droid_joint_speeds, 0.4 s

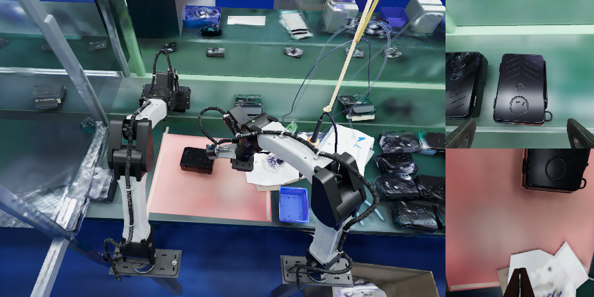R joints 39 104 86 -60 -5 -50, 294 -8 114, 12 19 -97, 99 -3 11, 2. L joints -2 125 95 -10 -2 0, 597 244 101, 76 1 -65, 0 -100 -2, 93. Camera -164 23 891, 56 2 -83, 5 -100 1

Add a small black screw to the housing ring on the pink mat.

[0.01, 0.43, 0.59, -0.17, -0.08, 0.01, 1.00, 0.00, 0.00, 0.00, 0.00, 0.00, 0.00, 0.00]
